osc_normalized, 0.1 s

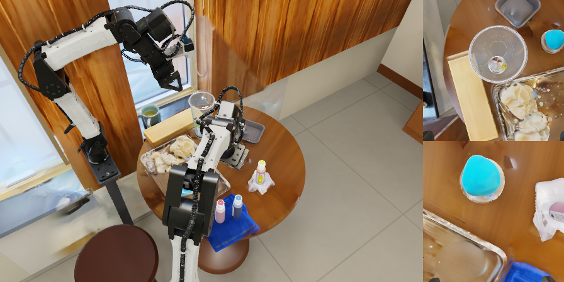R 340 -16 132, 31 17 -94, 50 -87 0, 74. L 303 238 301, 47 -11 -87, -23 -97 -1, 93. Camera -37 -503 944, 35 54 -76, 84 -54 0

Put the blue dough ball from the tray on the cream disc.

[-0.099, -0.074, 0.098, 0.022, -0.029, 0.040, -0.58, 0.000, 0.000, 0.000, 0.000, 0.000, 0.000, -1.00]
